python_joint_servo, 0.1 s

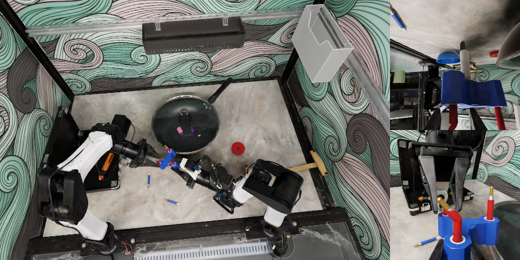R joints 53 100 19 79 -7 -5, 227 31 151, 51 86 -3, 86 -50 10, 24. L joints -15 96 69 -64 54 -88, 248 100 160, -21 -78 -59, 96 -28 2, 28. Camera -116 -31 968, 52 -2 -86, -9 -100 -3
right.servo_j([0.929, 1.744, 0.335, 1.373, -0.117, -0.087])
right.gripper.move(0.024)
left.servo_j([-0.256, 1.682, 1.207, -1.109, 0.943, -1.528])
left.gripper.move(0.028)

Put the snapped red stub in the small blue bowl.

right.servo_j([0.929, 1.744, 0.336, 1.373, -0.117, -0.087])
right.gripper.move(0.000)
left.gripper.move(0.000)
